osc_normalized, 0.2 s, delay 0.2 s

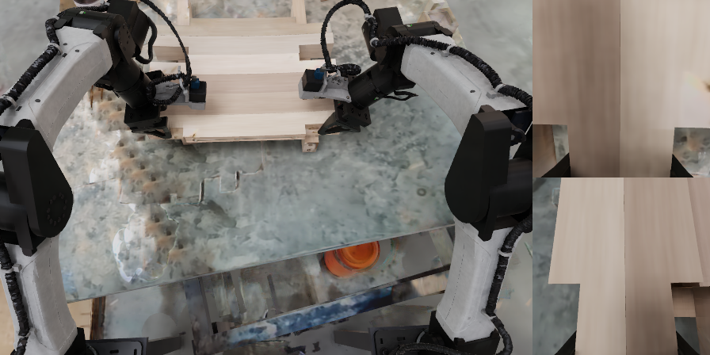R 432 -139 71, -3 58 -81, 100 0 -3, 56. L 432 170 71, -3 -26 -96, -100 0 3, 56. Camera 56 6 723, 36 -4 -93, -4 -100 3

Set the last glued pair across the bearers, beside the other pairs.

[0.072, 0.000, -0.004, 0.000, 0.000, 0.000, 0.07, 0.069, 0.000, -0.004, 0.000, 0.000, 0.000, 0.07]
